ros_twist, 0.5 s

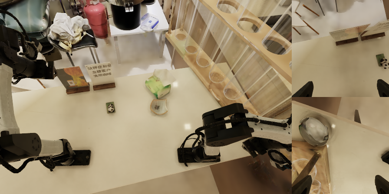R 26 -522 130, 23 -8 -97, -44 88 -17, 94. L 273 358 304, 47 1 -88, 0 -100 -1, 94. Camera -160 -30 841, 51 -3 -86, -3 -100 2

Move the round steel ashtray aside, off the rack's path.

right_twist: {linear: {x: 0.002, y: -0.136, z: -0.100}, angular: {x: 0.38, y: -0.26, z: -0.74}}
right_gripper: {position: 0.094}
left_twist: {linear: {x: 0.000, y: 0.000, z: 0.000}, angular: {x: 0.00, y: 0.00, z: 0.00}}
left_gripper: {position: 0.094}
